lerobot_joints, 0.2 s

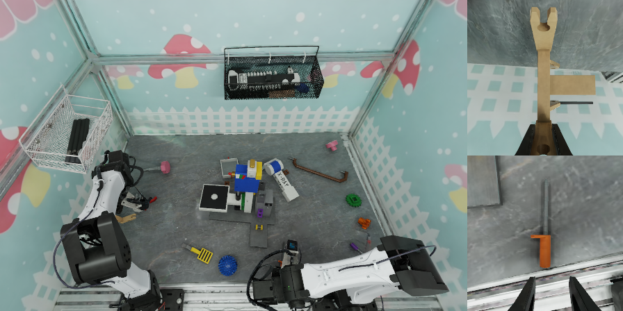R joints 92 81 42 -59 24 105, 63 -126 51, 41 -12 -90, -20 -98 4, 36. L joints 16 90 70 -62 -34 104, 261 478 142, -6 57 -82, -100 -10 0, 20. Camera -121 48 892, 63 -1 -77, -1 -100 0
{"right_j1.pos": 91.6, "right_j2.pos": 81.4, "right_j3.pos": 42.2, "right_j4.pos": -58.8, "right_j5.pos": 24.1, "right_j6.pos": 104.6, "right_grip.pos": 39, "left_j1.pos": 16.0, "left_j2.pos": 89.9, "left_j3.pos": 69.8, "left_j4.pos": -61.8, "left_j5.pos": -34.2, "left_j6.pos": 103.7, "left_grip.pos": 21}

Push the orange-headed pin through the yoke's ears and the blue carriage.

{"right_j1.pos": 89.2, "right_j2.pos": 82.8, "right_j3.pos": 40.3, "right_j4.pos": -53.1, "right_j5.pos": 24.9, "right_j6.pos": 102.6, "right_grip.pos": 38, "left_j1.pos": 16.0, "left_j2.pos": 89.8, "left_j3.pos": 69.8, "left_j4.pos": -61.8, "left_j5.pos": -34.3, "left_j6.pos": 103.7, "left_grip.pos": 0}
